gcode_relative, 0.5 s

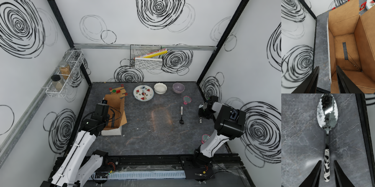R 333 -457 22, 24 -9 -97, -34 -94 0, 30. L 236 322 208, 64 31 -71, 1 -92 -40, 43. Camera -138 82 884, 64 -3 -77, -2 -100 2

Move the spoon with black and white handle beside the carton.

T1 G91 G1 X0.0 Y0.0 Z0.0 A0.0 B0.0 C0.0 S30.0
T2 G91 G1 X-0.1 Y-0.4 Z0.3 A0.0 B0.2 C-0.2 S44.3
